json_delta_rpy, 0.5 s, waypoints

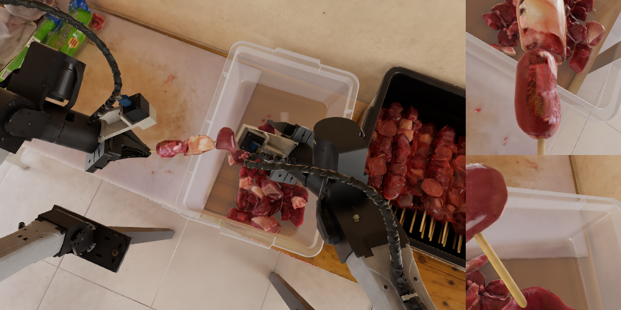R 333 -3 209, 42 69 -59, 87 -12 47, 44. L 215 194 218, 17 -66 -73, -81 -51 28, 3. Camera 148 -7 742, 23 9 -97, 38 -93 0

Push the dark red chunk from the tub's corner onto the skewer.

{"right": {"position": {"x": -15.7, "y": 26.5, "z": 4.3}, "rotation": {"roll": 1.0, "pitch": -0.3, "yaw": 0.9}, "grip": 0.43}, "left": {"position": {"x": 1.5, "y": -0.4, "z": 0.5}, "rotation": {"roll": 0.1, "pitch": -0.4, "yaw": 0.3}, "grip": 0.00}}
